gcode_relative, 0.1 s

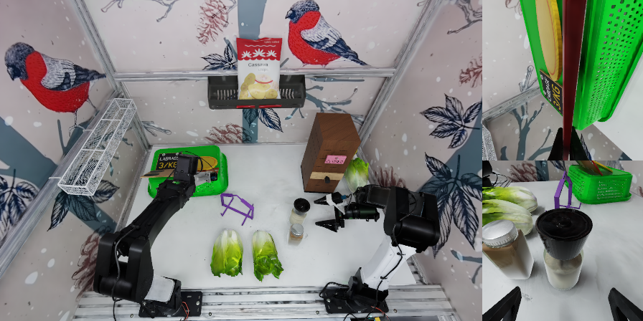R 286 -234 86, 17 92 -35, 98 -18 0, 90. L 408 287 183, 73 26 -63, -65 -2 -76, 5. Camera -130 67 884, 66 0 -75, -2 -100 -1

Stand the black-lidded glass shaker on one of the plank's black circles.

T1 G91 G1 X6.6 Y5.6 Z-3.2 A-0.1 B-0.4 C-0.9 S75.6
T2 G91 G1 X-6.4 Y0.6 Z1.4 A-0.1 B-1.2 C0.1 S0.0
